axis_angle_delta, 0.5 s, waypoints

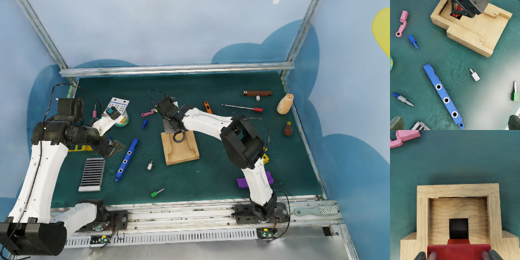R 374 17 87, 50 9 -86, 17 -99 -1, 53. L 226 219 245, 38 -45 -81, -77 -64 -1, 91. Camera -196 -40 946, 54 -3 -84, -5 -100 0

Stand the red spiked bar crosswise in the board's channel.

right position: 0.2 0.1 -0.3; rotation: 0.87 -0.15 0.47 0.1; gripper: 4.2
left position: 0.0 0.0 0.0
